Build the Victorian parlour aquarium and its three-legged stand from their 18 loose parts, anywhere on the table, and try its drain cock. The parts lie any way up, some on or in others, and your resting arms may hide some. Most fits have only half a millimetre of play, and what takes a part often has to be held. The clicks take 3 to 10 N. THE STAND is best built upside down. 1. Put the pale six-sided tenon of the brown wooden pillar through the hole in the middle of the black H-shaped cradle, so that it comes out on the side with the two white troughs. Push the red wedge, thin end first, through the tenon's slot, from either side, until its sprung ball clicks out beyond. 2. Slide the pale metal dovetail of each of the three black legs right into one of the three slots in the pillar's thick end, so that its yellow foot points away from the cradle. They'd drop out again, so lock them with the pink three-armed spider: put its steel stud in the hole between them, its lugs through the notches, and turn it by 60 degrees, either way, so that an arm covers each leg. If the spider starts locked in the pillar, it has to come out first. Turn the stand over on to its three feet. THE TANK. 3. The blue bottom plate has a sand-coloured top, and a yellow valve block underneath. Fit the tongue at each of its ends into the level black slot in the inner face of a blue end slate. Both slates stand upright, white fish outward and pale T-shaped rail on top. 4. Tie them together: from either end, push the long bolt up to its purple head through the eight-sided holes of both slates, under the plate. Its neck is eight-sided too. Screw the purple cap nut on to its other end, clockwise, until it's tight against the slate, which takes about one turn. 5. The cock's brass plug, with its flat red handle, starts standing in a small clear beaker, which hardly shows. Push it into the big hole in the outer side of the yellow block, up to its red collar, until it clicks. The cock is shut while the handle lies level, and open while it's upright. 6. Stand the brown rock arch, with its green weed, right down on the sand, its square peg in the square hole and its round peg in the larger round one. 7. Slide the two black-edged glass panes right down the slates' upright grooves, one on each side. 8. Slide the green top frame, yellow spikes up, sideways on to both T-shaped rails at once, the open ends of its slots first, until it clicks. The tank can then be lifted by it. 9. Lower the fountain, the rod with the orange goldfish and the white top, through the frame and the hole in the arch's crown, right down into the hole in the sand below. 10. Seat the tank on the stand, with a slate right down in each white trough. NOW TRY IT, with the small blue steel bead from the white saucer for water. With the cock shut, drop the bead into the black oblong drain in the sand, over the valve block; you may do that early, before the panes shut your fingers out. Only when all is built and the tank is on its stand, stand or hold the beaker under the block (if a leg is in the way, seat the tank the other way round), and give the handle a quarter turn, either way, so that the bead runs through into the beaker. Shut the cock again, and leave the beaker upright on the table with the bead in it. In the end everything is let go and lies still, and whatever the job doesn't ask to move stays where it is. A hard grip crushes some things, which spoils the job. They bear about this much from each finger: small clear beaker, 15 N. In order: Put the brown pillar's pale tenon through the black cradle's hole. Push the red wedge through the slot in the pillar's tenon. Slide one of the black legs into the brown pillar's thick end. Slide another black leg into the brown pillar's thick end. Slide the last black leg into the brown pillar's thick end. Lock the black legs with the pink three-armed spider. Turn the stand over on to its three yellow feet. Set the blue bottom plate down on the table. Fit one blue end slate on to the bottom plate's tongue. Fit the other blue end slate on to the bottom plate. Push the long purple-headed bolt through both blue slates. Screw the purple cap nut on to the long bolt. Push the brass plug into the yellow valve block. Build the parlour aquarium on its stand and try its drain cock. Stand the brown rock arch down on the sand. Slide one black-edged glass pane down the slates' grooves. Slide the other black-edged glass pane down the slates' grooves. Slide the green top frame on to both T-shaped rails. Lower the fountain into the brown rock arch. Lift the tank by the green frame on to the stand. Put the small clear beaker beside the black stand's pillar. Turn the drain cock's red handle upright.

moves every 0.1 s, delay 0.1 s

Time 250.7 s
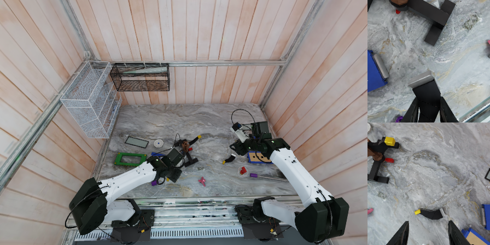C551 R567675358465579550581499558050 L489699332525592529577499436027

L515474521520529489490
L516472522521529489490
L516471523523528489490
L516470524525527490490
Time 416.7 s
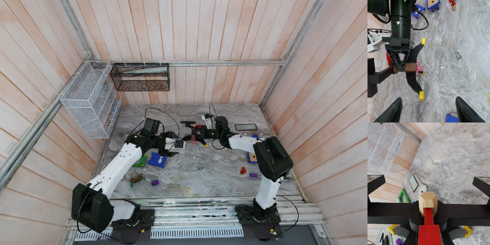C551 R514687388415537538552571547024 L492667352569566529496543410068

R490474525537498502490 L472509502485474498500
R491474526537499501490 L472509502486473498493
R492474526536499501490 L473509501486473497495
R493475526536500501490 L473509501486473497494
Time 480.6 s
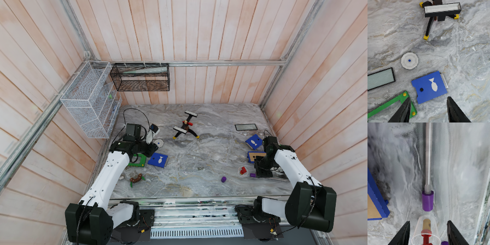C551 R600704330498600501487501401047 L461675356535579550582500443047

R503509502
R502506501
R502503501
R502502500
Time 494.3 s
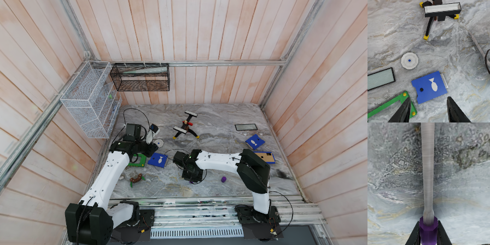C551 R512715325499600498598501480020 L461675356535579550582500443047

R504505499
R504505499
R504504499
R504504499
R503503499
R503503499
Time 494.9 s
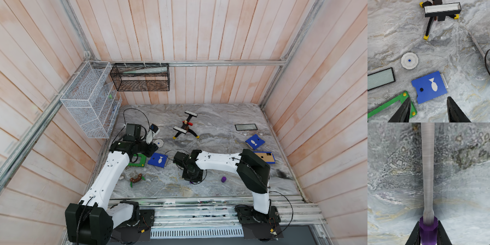C551 R512715325499600498598500480020 L461675356535579550582500443047

R503503499
R503503499
R502502500
R502502500
R502501500
R502501499
R502501499
R502501499
R502501499
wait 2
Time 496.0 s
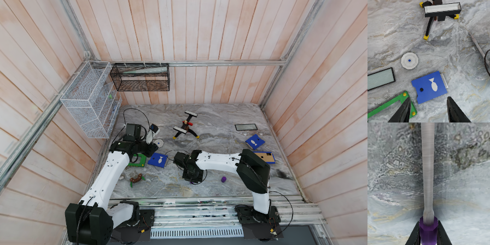C551 R513716324500600497598500480020 L461675356535579550582500443047

hold
hold
R499499500500500500520
R499499500500500500520
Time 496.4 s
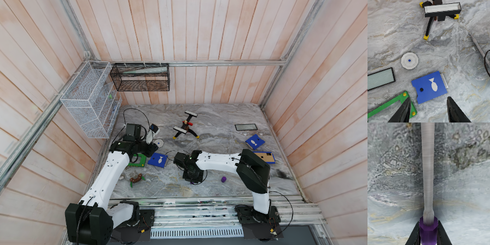C551 R513716324500600497598500480024 L461675356535579550582500443047

R499499500500500500515
hold
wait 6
R500493501
R500486501
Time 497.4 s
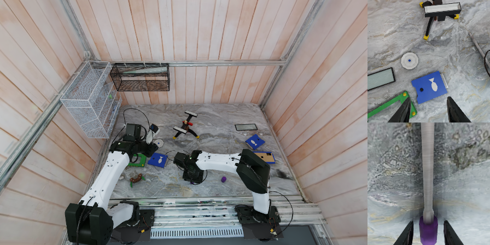C551 R513716324500600497598500480038 L461675356535579550582500443047

R500476501
R501467500
R509465511500504501500
R518466521500508501500
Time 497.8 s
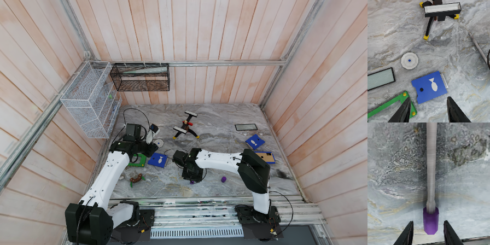C551 R512711325501600497598498479038 L461675356535579550582500443047

R520473521500508501500
R524479525501510501508
R526484525501511501508
R529486530501513502505
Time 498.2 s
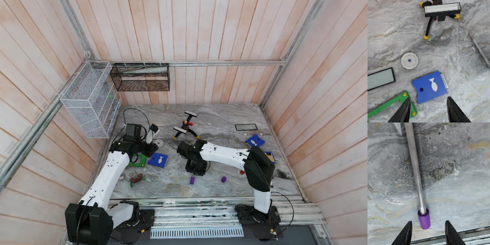C551 R518706333501600496595498469046 L461675356535579550582500443047

R523488523501510502500
R524488521501510502505
R527489520501510502505
R532488524502512501500
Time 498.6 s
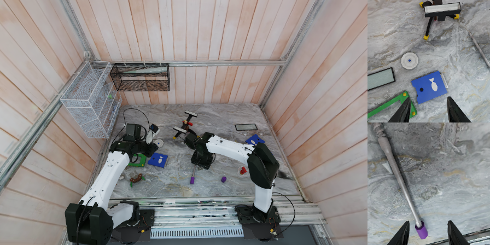C551 R526705341500600496590498457051 L461675356535579550582500443047

R527490519501510501500
R528491516501510501506
R531492515501510501506
R538491519501513501500
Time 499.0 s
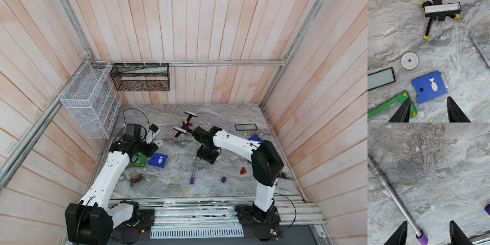C551 R534703349500600497584498446056 L461675356535579550582500443047

R544490521501515501505
R543490519502515501505
R542491515501514500500
R529492508501509500500
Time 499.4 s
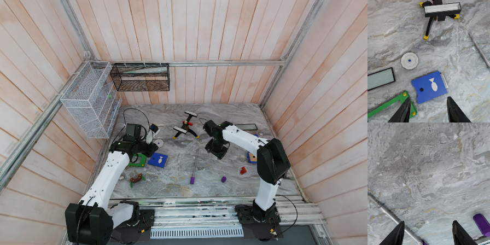C551 R548702357499600497573499432061 L461675356535579550582500443047

R531492507501509500506
R535492507501511500505
R543491509502514500500
R548490509502515500506
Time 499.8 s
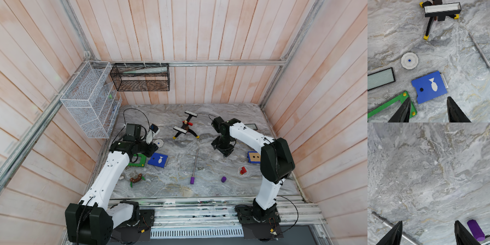C551 R558701361499600497564499423066 L461675356535579550582500443047

R547491506501515500506
R546491504501515500500
R532493500501510500500
R532493497501509500505
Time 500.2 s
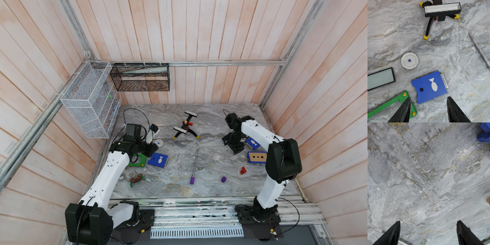C551 R572700364499600498550499413071 L461675356535579550582500443047

R535493496501510500505
R543492496501513500500
R548492495501516500506
R546492492501515499506
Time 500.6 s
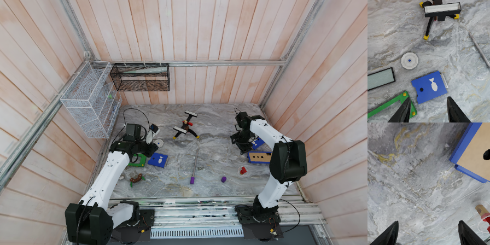C551 R582699365498600498539499408077 L461675356535579550582500443047

R544493490501515499500
R544493488501515499506
R545493486501516499506
R544493485501515499500
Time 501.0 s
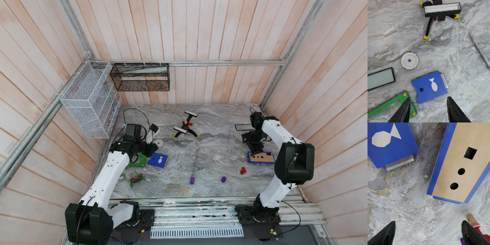C551 R597698363498600498522499403085 L461675356535579550582500443047

R540494483501514499505
R535495483501513499505
R528497483500510499500
R523497486501508499500
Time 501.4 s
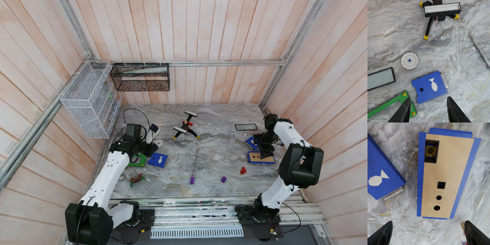C551 R610697360498600499506499400091 L461675356535579550582500443047

R518497487501507499500
R512501490501504499500
R507503493
R504505496
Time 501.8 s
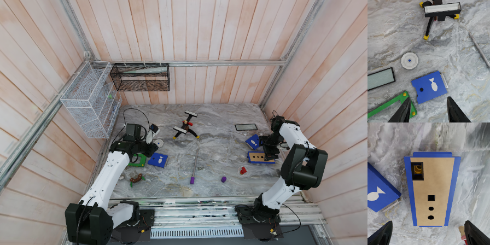C551 R615698357498600498499498400091 L461675356535579550582500443047

R504506497
R504506498
R504507498502501499500
R504505499
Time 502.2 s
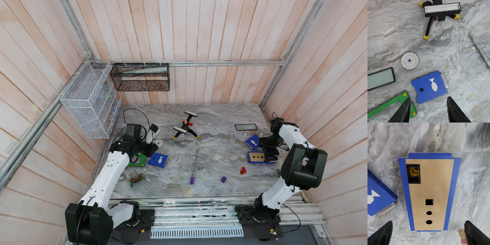C551 R615701356498600498499498400091 L461675356535579550582500443047

R504503499
R504502499
R503502498
R503502497
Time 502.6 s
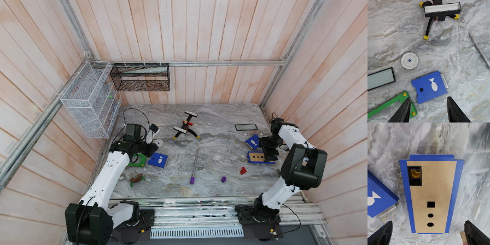C551 R615701357498600499499499400091 L461675356535579550582500443047

R503501497
R502502496
R502501496
R502501496
R502501497
R502501497
R502501497
R502501497
R502501497
R502500497
R502499498
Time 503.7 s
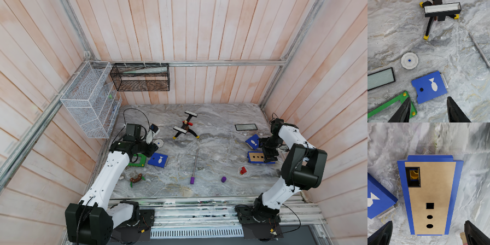C551 R615702356498600498498498400091 L461675356535579550582500443047

R502498500
R501497500
R501497500
R501497500
R501497500
R501497500
R501497500
R501497500
R501504500
R501511500
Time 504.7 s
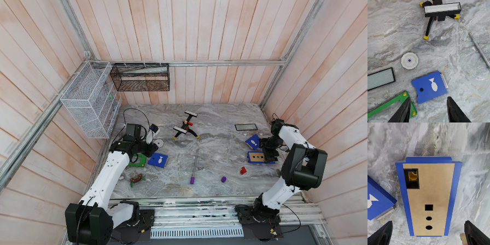C551 R616702356498600499498499400091 L461675356535579550582500443047

R501511500
R501513501500500499500
R501513503
R501515502
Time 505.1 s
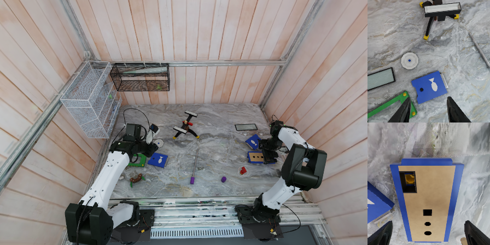C551 R616705355499600500498500400091 L461675356535579550582500443047

R500512502
R500512502
R500514501499501499500
R499516500
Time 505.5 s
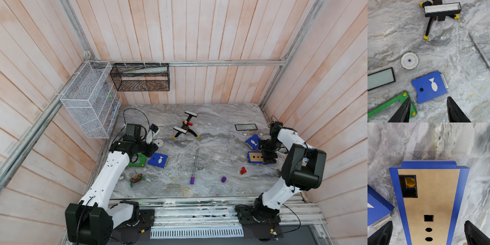C551 R616707356500600501498501400091 L461675356535579550582500443047

R499517500
R499515502
R499513502
R498511501
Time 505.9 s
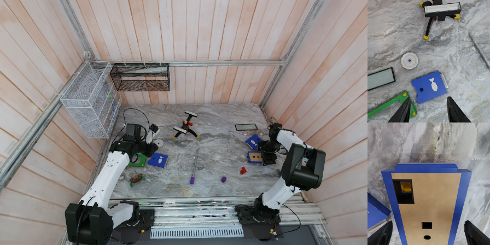C551 R616709356501600501498501400091 L461675356535579550582500443047

R498510500497500501500
R497510499497500501500
R497510499496500501500
R497509499497501501500
R497509499497501501500
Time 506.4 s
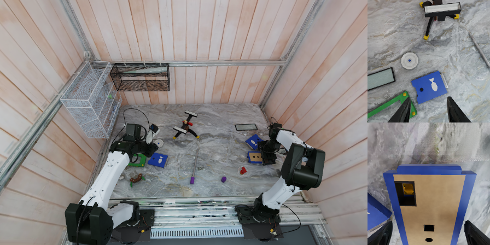C551 R617710356501600501498501400091 L461675356535579550582500443047

R498508499497500501500
R497508499497500501500
R497508499497500501500
R498508499497501501500
R498508499
R498508500
R498508500
R498508500
R498508499
R498508500
R498507500
R498505500
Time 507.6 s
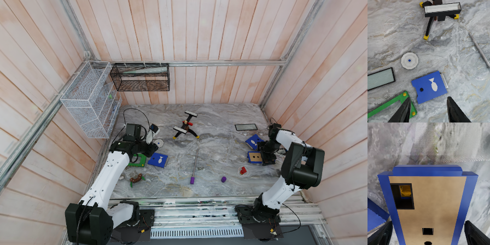C551 R616711356500600500498500400091 L461675356535579550582500443047

R498504501
R498504500
R498504500
R498504501
R498504500
R498504500
R498504501
R498504501
R498504500
R498504500
R498504500
R498504501
R498504500
R498504500
R499503501
R499503501
R499503501
R498503501499500500469
